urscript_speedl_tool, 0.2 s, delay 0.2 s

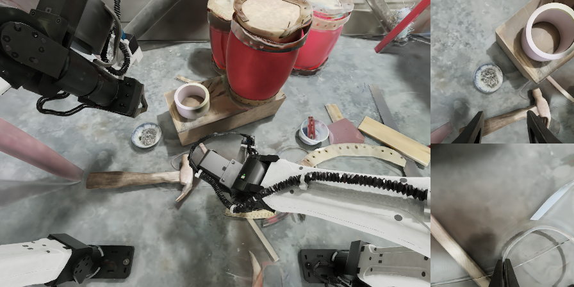R 68 526 158, 9 91 41, 98 -1 -19, 3. L -187 337 270, 11 92 38, 96 1 -28, 48. Camera 562, -1 89 45, 100 1 0

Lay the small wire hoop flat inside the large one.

speedl(in_tool([0.084, 0.130, 0.043, -0.01, -0.03, 0.34]), a=5) # right
rq_move(255) # right
speedl(in_tool([0.000, 0.000, 0.000, 0.00, 0.00, 0.00]), a=5) # left
rq_move(125) # left
